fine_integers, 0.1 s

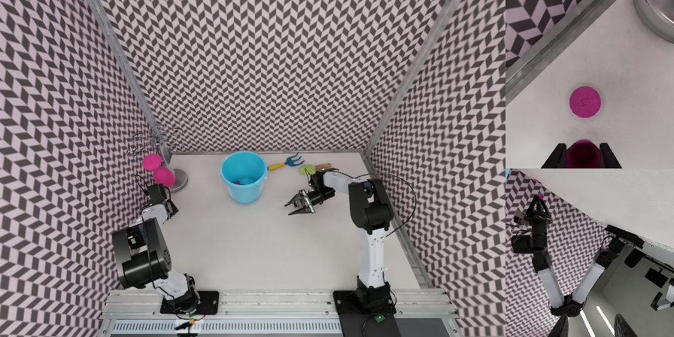R 309 -67 126, -33 91 -23, -77 -41 -49, 36. L 326 476 64, 38 37 -85, 70 -71 0, 25. Camera -102 65 887, 64 2 -77, 0 -100 -2
30908,-6667,12582,-18018,6546,9765,3562,32625,47628,6390,-26211,-10751,-7554,2541

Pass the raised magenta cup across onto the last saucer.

30911,-6666,12568,-18006,6564,9779,3676,33347,48224,6238,-26194,-10785,-7600,1870
